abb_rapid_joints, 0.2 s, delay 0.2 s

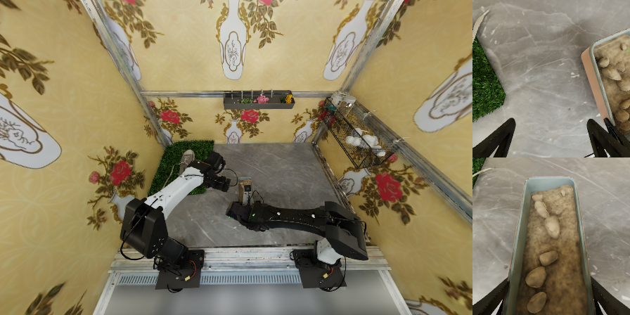R joints 67 101 63 -32 38 60, 230 2 79, 67 2 -74, 3 -100 0, 81. L joints -27 92 72 -54 5 -6, 310 142 126, 22 -20 -95, -35 -93 12, 92. Camera -51 52 789, 64 0 -77, -1 -100 -1
T_ROB_R: MoveAbsJ [67.4,100.8,62.8,-32.3,38.1,60.4], vmax, fine, tool0;
T_ROB_R: g_MoveTo 80.9;
T_ROB_L: MoveAbsJ [-26.6,92.1,72.4,-53.5,5.4,-5.9], vmax, fine, tool0;
T_ROB_L: g_MoveTo 91.8;

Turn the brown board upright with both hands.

T_ROB_R: MoveAbsJ [54.4,83.5,41.1,-20.6,31.9,45.6], vmax, fine, tool0;
T_ROB_R: g_MoveTo 74.2;
T_ROB_L: MoveAbsJ [-8.2,76.1,54.3,-34.2,26.3,31.4], vmax, fine, tool0;
T_ROB_L: g_MoveTo 92.2;
